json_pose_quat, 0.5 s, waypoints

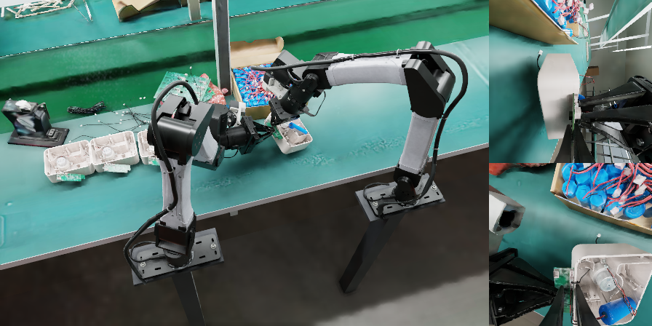R 279 -30 97, 23 31 -92, 29 -93 -24, 11. L 264 -9 82, 15 -96 -23, -10 -25 96, 2. Camera -443 269 1004, 55 -16 -82, -27 -96 0
{"right": {"position": [0.279, -0.030, 0.097], "rotation": [0.141, -0.972, -0.127, -0.138], "gripper": 0.011}, "left": {"position": [0.264, -0.009, 0.082], "rotation": [0.613, 0.785, 0.004, 0.091], "gripper": 0.002}}

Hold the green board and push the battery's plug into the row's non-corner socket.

{"right": {"position": [0.283, -0.033, 0.094], "rotation": [0.132, -0.976, -0.122, -0.121], "gripper": 0.013}, "left": {"position": [0.263, -0.009, 0.072], "rotation": [0.606, 0.791, 0.011, 0.079], "gripper": 0.000}}
